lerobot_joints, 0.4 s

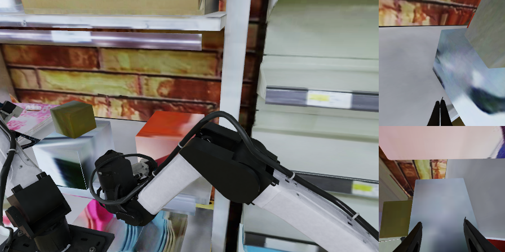R joints 79 154 101 46 46 94, 239 303 9, 83 55 -7, -6 -4 -100, 51. L joints 72 125 84 -82 63 112, 241 563 37, 77 -51 -39, -46 -86 22, 0. Camera -269 -45 413, 87 21 -45, 23 -97 0
{"right_j1.pos": 79.3, "right_j2.pos": 153.6, "right_j3.pos": 101.3, "right_j4.pos": 46.5, "right_j5.pos": 45.7, "right_j6.pos": 93.5, "right_grip.pos": 56, "left_j1.pos": 71.9, "left_j2.pos": 125.3, "left_j3.pos": 84.0, "left_j4.pos": -81.6, "left_j5.pos": 63.2, "left_j6.pos": 111.9, "left_grip.pos": 0}

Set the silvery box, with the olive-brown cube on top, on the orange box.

{"right_j1.pos": 79.2, "right_j2.pos": 153.6, "right_j3.pos": 102.2, "right_j4.pos": 46.4, "right_j5.pos": 46.1, "right_j6.pos": 93.4, "right_grip.pos": 54, "left_j1.pos": 71.7, "left_j2.pos": 124.9, "left_j3.pos": 83.2, "left_j4.pos": -81.2, "left_j5.pos": 63.4, "left_j6.pos": 111.4, "left_grip.pos": 0}
